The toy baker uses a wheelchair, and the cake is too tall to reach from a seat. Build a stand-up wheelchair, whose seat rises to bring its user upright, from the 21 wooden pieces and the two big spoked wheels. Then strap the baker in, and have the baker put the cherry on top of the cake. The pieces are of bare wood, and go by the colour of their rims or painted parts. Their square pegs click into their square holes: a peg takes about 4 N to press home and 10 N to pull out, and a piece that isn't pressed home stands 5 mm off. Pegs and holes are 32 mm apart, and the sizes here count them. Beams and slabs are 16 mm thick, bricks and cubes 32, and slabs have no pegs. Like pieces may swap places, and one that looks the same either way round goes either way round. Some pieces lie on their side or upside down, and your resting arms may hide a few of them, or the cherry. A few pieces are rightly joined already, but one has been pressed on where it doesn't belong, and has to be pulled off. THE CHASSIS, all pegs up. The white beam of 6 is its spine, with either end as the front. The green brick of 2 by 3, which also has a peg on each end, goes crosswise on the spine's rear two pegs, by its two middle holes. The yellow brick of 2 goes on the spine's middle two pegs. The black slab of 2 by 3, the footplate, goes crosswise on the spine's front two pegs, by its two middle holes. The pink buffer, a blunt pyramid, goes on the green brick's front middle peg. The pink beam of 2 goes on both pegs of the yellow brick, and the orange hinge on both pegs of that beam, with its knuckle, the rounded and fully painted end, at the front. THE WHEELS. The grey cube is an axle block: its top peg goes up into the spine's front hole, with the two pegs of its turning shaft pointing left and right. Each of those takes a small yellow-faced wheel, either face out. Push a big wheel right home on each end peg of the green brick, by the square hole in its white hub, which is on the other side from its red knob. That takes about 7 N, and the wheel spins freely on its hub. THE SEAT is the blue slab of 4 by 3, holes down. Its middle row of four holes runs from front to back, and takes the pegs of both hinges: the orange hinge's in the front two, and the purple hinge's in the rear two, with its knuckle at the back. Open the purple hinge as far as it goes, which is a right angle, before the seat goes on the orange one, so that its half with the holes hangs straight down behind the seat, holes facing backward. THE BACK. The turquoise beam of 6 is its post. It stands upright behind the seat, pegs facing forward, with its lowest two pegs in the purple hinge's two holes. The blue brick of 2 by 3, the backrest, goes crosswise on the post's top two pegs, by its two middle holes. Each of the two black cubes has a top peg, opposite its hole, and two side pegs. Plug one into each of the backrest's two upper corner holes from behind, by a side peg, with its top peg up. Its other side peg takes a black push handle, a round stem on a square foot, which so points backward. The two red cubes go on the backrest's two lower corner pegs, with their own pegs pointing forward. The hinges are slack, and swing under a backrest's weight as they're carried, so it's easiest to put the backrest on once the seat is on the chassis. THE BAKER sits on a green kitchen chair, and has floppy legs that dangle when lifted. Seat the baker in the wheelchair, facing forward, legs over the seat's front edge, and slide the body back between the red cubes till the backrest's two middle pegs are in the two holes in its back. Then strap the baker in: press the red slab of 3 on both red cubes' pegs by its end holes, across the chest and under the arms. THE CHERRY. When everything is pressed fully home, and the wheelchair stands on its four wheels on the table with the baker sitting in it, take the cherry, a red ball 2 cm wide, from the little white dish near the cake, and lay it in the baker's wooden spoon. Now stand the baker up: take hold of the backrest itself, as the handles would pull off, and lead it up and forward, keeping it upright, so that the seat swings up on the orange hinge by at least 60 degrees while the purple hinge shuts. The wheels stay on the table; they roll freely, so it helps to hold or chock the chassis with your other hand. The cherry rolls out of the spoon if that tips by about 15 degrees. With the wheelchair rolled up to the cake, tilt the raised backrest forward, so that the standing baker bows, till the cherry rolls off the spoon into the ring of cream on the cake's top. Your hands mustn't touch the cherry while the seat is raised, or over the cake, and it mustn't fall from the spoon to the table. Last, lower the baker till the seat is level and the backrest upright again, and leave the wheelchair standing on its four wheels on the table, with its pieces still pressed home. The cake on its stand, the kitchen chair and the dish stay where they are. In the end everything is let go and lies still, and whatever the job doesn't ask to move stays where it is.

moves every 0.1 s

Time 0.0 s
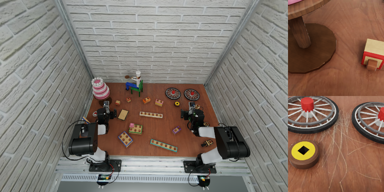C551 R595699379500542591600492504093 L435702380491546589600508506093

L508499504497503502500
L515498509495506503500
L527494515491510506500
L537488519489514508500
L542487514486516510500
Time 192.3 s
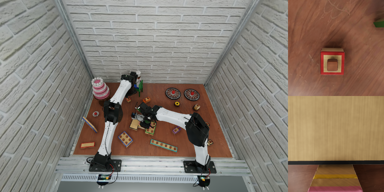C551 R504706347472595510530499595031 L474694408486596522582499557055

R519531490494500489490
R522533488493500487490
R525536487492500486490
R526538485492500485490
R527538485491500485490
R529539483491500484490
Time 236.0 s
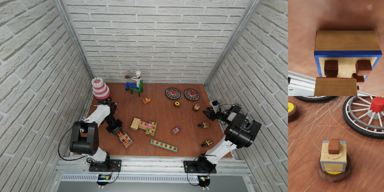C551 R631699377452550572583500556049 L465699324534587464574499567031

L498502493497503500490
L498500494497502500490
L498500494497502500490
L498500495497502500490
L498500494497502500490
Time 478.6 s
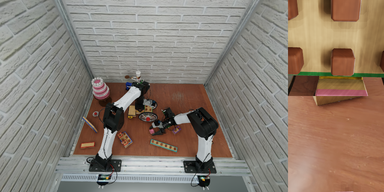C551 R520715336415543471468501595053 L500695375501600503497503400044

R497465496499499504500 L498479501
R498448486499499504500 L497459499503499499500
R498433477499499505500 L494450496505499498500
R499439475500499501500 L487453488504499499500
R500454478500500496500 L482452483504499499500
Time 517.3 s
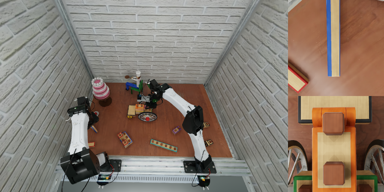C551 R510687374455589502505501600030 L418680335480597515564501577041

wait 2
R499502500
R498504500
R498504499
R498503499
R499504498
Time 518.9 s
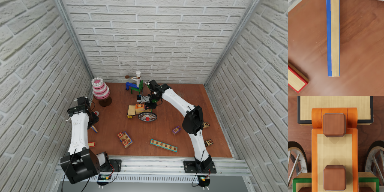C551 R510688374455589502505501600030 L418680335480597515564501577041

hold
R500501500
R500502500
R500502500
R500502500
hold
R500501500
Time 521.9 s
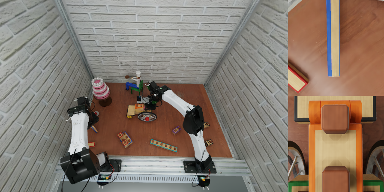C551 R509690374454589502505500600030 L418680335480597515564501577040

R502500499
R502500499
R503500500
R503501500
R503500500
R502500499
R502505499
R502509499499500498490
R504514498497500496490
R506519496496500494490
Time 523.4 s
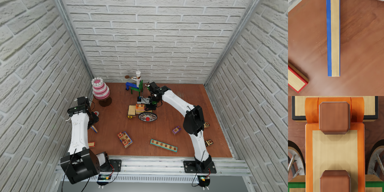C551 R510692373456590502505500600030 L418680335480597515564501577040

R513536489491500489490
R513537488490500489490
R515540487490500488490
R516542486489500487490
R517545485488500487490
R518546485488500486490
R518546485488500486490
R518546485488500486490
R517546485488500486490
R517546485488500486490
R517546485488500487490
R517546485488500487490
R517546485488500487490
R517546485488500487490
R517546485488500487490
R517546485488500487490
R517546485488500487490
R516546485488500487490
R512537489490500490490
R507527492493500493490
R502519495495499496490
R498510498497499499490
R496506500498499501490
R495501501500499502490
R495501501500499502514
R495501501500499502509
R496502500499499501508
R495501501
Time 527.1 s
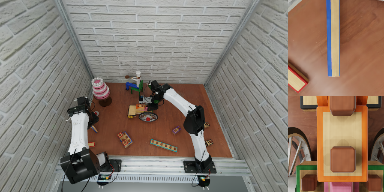C551 R515687372460591500505503600040 L418680335480597515564501577040

R509457502502499505500
R509458500502498505500
R505466500502498505500
R501476499501498505500
R498484498501498505500
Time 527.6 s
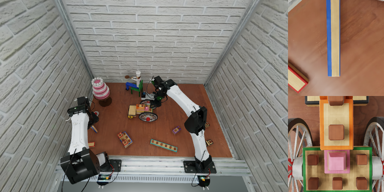C551 R519679372460592500506502600039 L418680335480597515564501577040

R496485499501498505500
R495484501502498506500
R494484502502499506500
R494484503503499506500
R494484503503499506500
R493484503503499506500
R493484503503499506500
R493484503503499506500
R494484503503499506500
R494484503503499506500
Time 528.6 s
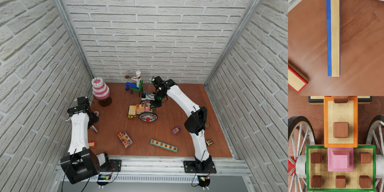C551 R519679372460592499505503600039 L418680335480597515564501577040

R494485503503499506500
R494485503503499506500
R495486503503499505500
R495486503503499505500
R495486504503499505500
R495486504503499505500
R495486503503499505500
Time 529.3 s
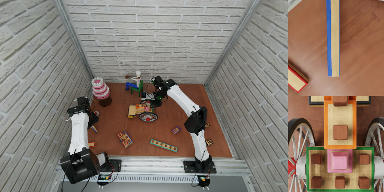C551 R519679372459591500505503600039 L418680335480597515564501577040

R496488502502499505500
R496489502502499505500
R496489502502499505500
R496489502502499504500
R496489503502499504500
R506491498504496502500
R515493493505493499500
R527498486506489496500
R533499485508487495500
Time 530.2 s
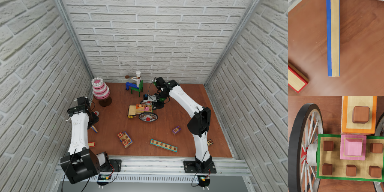C551 R523679368461592497500503600039 L418680335480597515564501577040

R533502487509487494500
R532504488509486494505
R532507488509485493505
R533509487509484492500
R534510486508484492500
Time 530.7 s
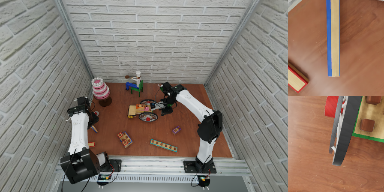C551 R538682358472596496482499598044 L418680335480597515564501577040

R534510485508483492500
R534511485507484492500
R534512484507484491506
R535513485507483491506
R535514485506483491500
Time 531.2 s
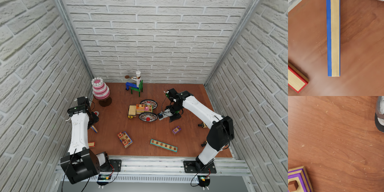C551 R552687348484599496463498593049 L418680335480597515564501577040

R535514487506484491500
R532513489506485491500
R528512492505487492500
R523509495505489494500
R516507499504492495500
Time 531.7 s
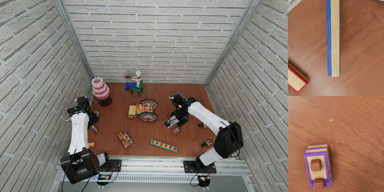C551 R563692341493600498449499586049 L418680335480597515564501577040

R514506499503493496500
R512505500502494496500
R512506498502495497500
R511505498502496497500
R510504498502496497500
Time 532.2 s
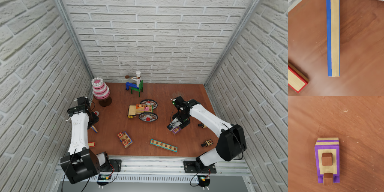C551 R567694339497600499444499583049 L418680335480597515564501577040

R509504499502496497500
R510504499501496497500
R509504499501497497500
R506503501
R504502501
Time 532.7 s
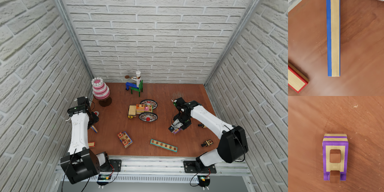C551 R569694338499600500441500581049 L418680335480597515564501577040

R503501502
R503501501
R503501501
R502501501
R502501501
R502501501
R502501501
R502501501
R502501501
R502502501
R501501501
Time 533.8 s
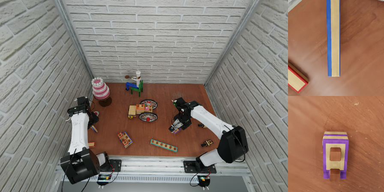C551 R570695339500600500441500580049 L418680335480597515564501577040

hold
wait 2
R500516500499501500500
R499528500499503500500
R499536499499503500500
R497531502500504501500
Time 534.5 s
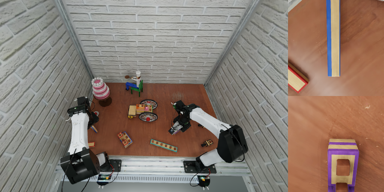C551 R571702337501600499441501581049 L418680335480597515564501577040

R496527505501503501500
R495523506501503501500
R496521505
R497515503
R497513502
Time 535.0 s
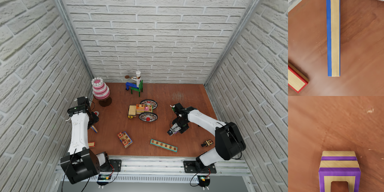C551 R570709338500600501442500582049 L418680335480597515564501577040

R498513501
R498514500
R499515499
R498514500
R498514500
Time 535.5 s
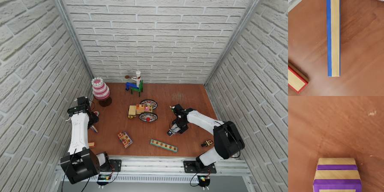C551 R570712339500600501442499582049 L418680335480597515564501577040

R499511500
R499508499
R499506499
R499505498
R499505498
R500505497
R500505497
R500505497
R499505497
R500505497
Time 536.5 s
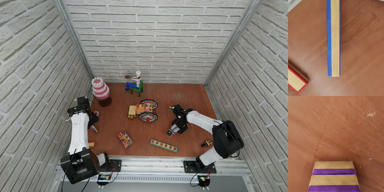C551 R570713339500600502443499582049 L418680335480597515564501577040

R500505498
R500505498
R499505498
R499504498
R499504498
R499504498
R499504498
R500504498
R500504498
R500503498
R499502498
R499502498
R499502498
R500502498
R500502499
R500502499
R499502498
R499502498
R499502499
R500502499
R500502499
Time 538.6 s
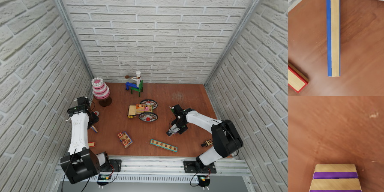C551 R570714339500600500443500582049 L418680335480597515564501577040

R500501499499500500460
R499501499499500500460
R499502499499500500469
R499502499499500500470
R500501499499500500470
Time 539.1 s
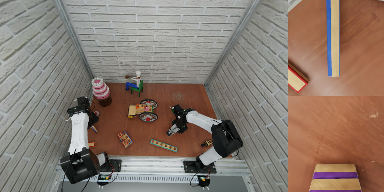C551 R570714339500600500443500582031 L418680335480597515564501577040

R499490499
R499478499
R490468494499506500490
R481460490500512501490
R472465482500518501490
R468473475499522500490
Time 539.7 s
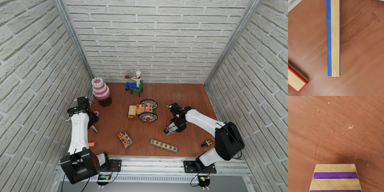C551 R563705336500600500451500587031 L418680335480597515564501577040

R469481473498526500490
R470484475499529500490
R470485481500531500490
R469486484501531501490
R468488485501531501490
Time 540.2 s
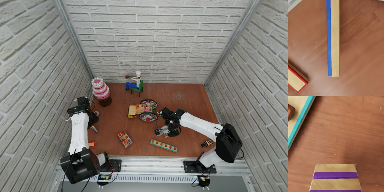C551 R551701327500600499479501598031 L418680335480597515564501577040

R468491484500531500490
R465492484500530500490
R462490485500530500490
R471490491501523501490
R473492491501521501490
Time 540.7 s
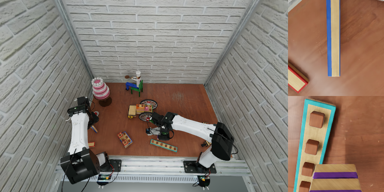C551 R537699321500600499509501600031 L418680335480597515564501577040

R477493491501519500490
R475494490501516500490
R477494492501514500490
R484499495501511501490
R489503497501508501490
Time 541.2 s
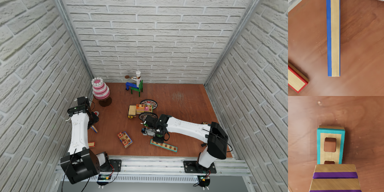C551 R530699317501600499524501597031 L418680335480597515564501577040

R491505499501505501490
R491507499501504501490
R492509499
R492510498
R492510498501501501490
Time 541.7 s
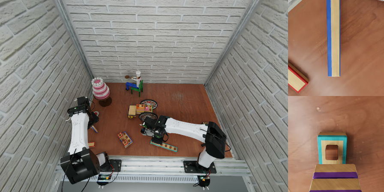C551 R529702317501600499530501595031 L418680335480597515564501577040

R492507499
R493504500
R494501500
R495501500
R496501500
R496501500
R496501500
R496501499
R496501499
